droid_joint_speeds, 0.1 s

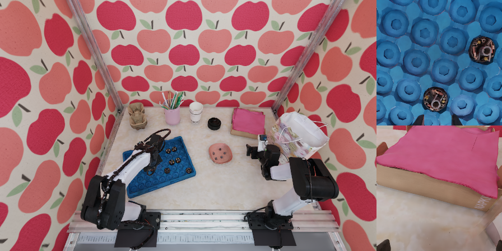R joints -4 93 19 48 -3 -5, 381 -326 59, 90 -2 -43, 0 -100 6, 93. L joints -16 78 47 -47 -14 -51, 257 275 68, 26 18 -95, 59 -81 1, 24. Camera -128 80 875, 63 0 -78, 0 -100 0

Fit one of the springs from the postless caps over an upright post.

[0.00, 0.00, 0.00, 0.00, 0.00, 0.00, 0.00, -0.03, 0.02, -0.07, 0.09, 0.00, -0.02, 0.75]
